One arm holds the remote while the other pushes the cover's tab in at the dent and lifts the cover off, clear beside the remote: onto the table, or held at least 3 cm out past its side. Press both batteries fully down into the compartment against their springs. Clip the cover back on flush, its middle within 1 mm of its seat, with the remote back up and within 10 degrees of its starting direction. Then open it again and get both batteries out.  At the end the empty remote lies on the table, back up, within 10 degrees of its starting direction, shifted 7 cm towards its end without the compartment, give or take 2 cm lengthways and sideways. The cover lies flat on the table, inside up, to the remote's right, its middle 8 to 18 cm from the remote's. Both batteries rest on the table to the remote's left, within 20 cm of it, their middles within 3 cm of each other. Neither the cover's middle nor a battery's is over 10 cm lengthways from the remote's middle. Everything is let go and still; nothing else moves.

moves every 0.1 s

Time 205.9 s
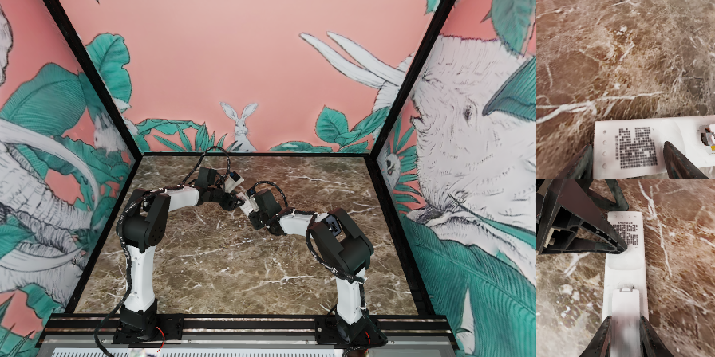C550 R484712380461574555581500559031 L467714399568565534555485418064

R500500500500500500506 L499500502
L499500502
L500499502
L500500502
L499499502
R499499501 L499500502
R498498502 L499500502
R496495505503500502500 L499499502
R494491508505500504500 L500500502
R492487511507500505500 L499500502
R490483514509500507500 L499500502
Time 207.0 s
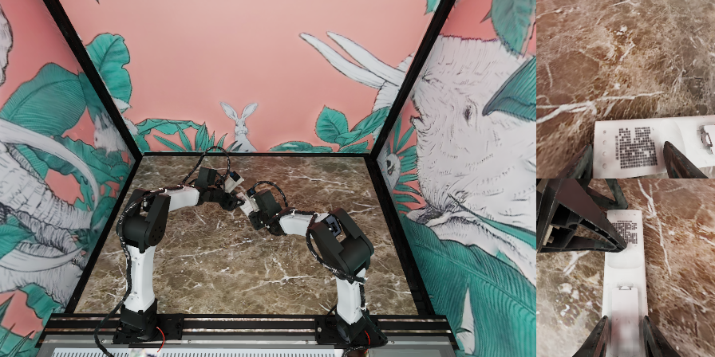C550 R484712379461574555581500559033 L467714399568565534555485418064

R490483513509500507500 L499499502
R490483513508500506500 L499500502
R490483513508500506500 L499500502
R490484513508500506500 L499500502
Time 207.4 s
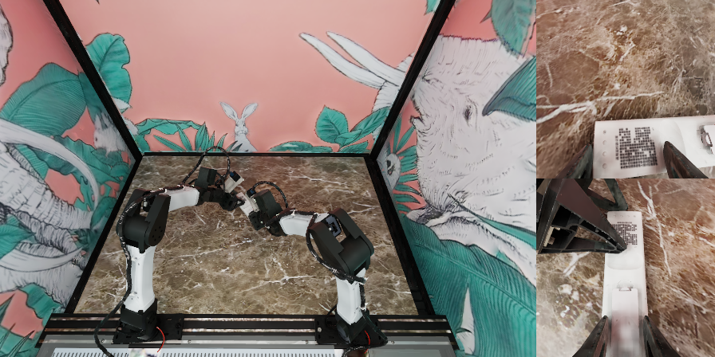C550 R484712380460573555581500559033 L467714399568565534555485418064

R490484513508500506500 L499500502
R491484513507500506500 L499500502
R491484512507500506500 L499500502
R491484512507500505500 L499500502
R491485512507500505500 L499500502
R491485512507500505500 L499499502
R491484512507500506500 L499500502
R491484512507500506500 L499500502
R491485512507500505500 L500499502
R491484512507500505500 L499499502
R491485512507500505500 L499500502
R491485512507500505500 L499500502
R500500500500500500500 L499500502
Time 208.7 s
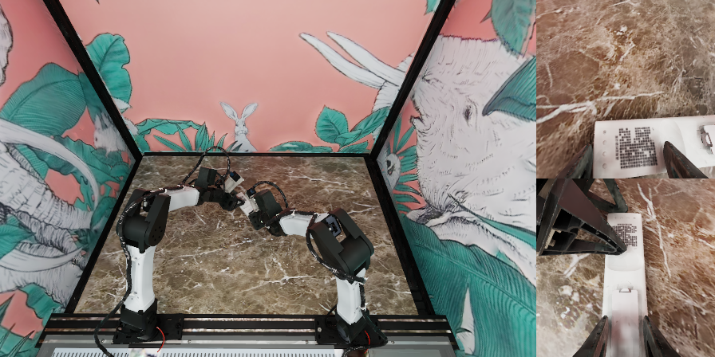C550 R484712380460573555581500559033 L467714399568565534555485418064

L499500502
L499500502
R499498502 L499499502
R499498501 L499499502
R497490505503500502500 L499500502
R494482508505500504500 L499500502
R494482508505500504500 L499500502
R494483508505500504500 L499500502
R495483508505500504500 L499499502
R494483508505500504500 L499500502
R494483508505500504500 L499499502
R494483508505500504500 L499500502
R495483508505500504500 L499500502
R494483508505500504500 L499500502
R494483508505500504500 L499500502
R494483508505500504500 L500499502
R494483508505500504500 L499500502
R494483508505500504500 L499500502
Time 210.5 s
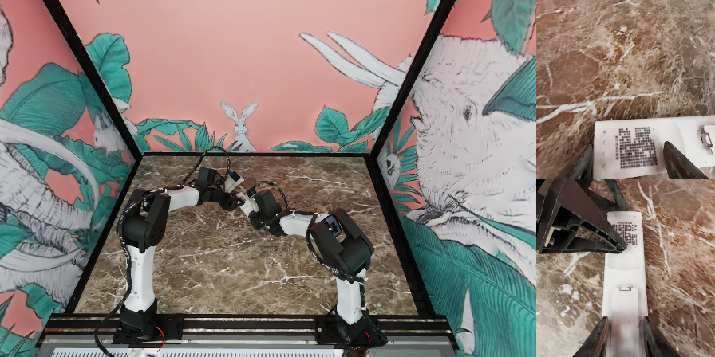C550 R484712380460573555581500559033 L467714399568565534555485418064

R495484508505500504500 L499499502
R495487507505500503500 L499500502
R495489507504500503500 L499500502
R496492506503500502500 L499500502
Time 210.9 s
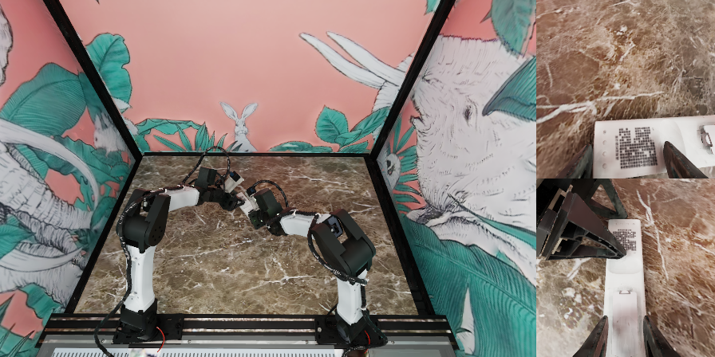C550 R484710380459572556581500559033 L467714399568565534555485418064

R496493506503500502500 L499499502
R496493506503500502500 L499500502
R496493506503500502500 L499500502
R496493506503500502500 L499500502
R496493506503500502500 L499500502
R496493505503500502500 L499500502
R497495504 L499499502
R499498502 L499500502
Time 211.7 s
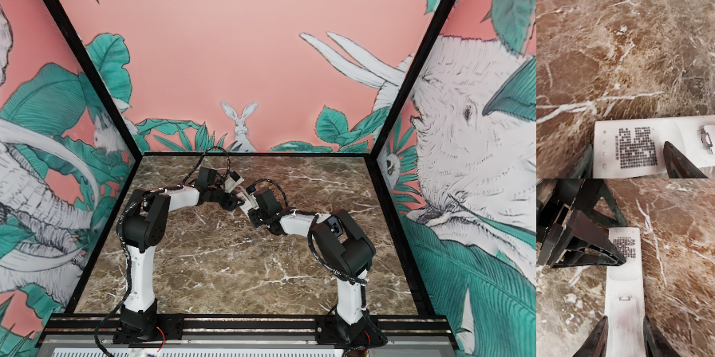C550 R483708381458570558581500559033 L467714399568565534555485418064

L499500502
L499499502
L499500502
L499500502
R500500500500500500495 L499499502
R500500500500500500495 L499500502
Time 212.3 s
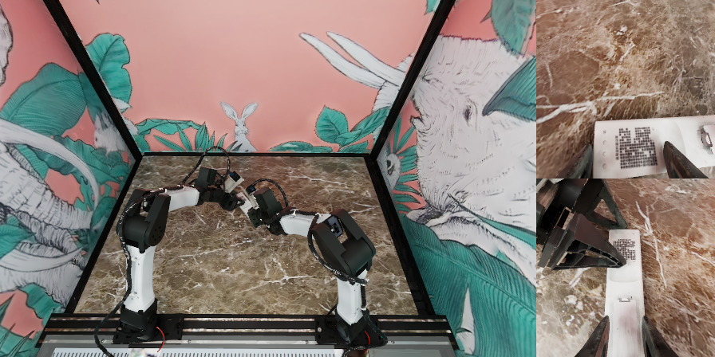C550 R483708381458569558581500559030 L467714399568565534555485418064

R500500500500500500490 L499500502
R500501500500500500490 L499499502
R500501500500500500490 L499499502
R500501500500500500490 L499500502
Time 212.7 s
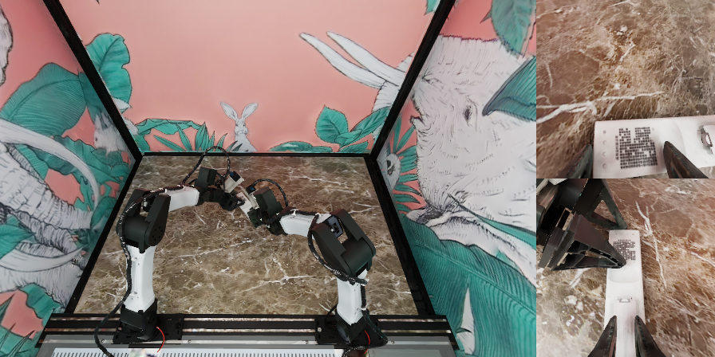C550 R482708382458569559581500559016 L467714399568565534555485418064

R501501500500500500491 L499500502
L499500502
L499500502
L499500502
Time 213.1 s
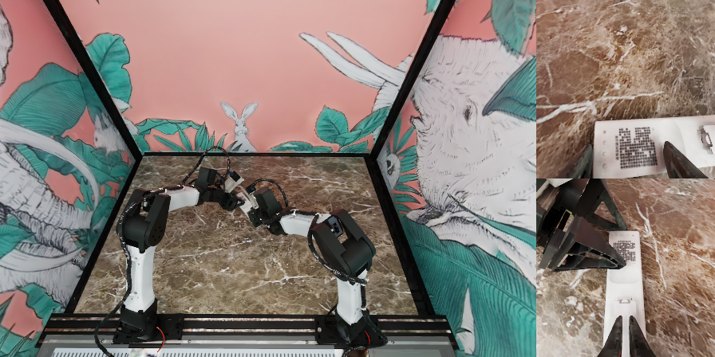C550 R482708382458569559581500559008 L467714399568565534555485418064

R501502499 L499500502
R501502499 L499500502
R495503506495499496500 L499500502
R491503511492499494500 L499499502
R490505512490499493500 L499500502
R498523501489499492500 L499500502
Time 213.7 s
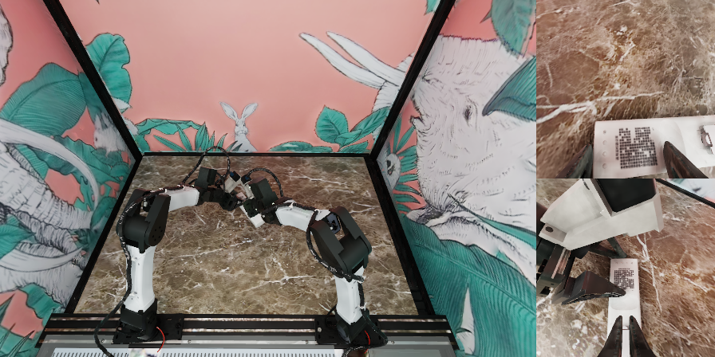C550 R478700388457567560581500559008 L467714399568565534555485418064

R507540489487499490500 L499500502
R509543486488499491500 L499500502
R507536489490499493500 L499499502
R507531490491499494500 L499500502
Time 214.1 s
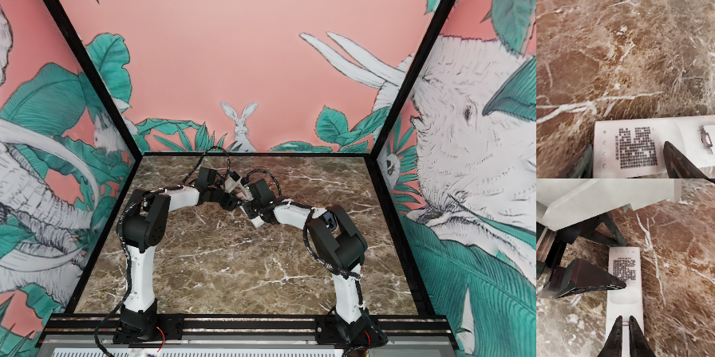C550 R478705387460573556581500559008 L467714399568565534555485418064

R507529489491499494500 L499500502
R508531488491499494500 L499499502
R507529489492499494500 L499500502
R507530489492499494500 L499499502
